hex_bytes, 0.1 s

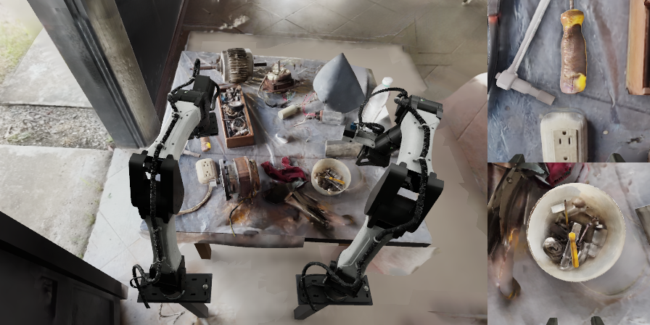R 345 720 483, -34 93 14, 41 1 91, 21. L -145 739 604, -9 93 36, 98 2 20, 53. Camera 884, -1 83 55, 100 1 0

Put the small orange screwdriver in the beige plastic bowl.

done
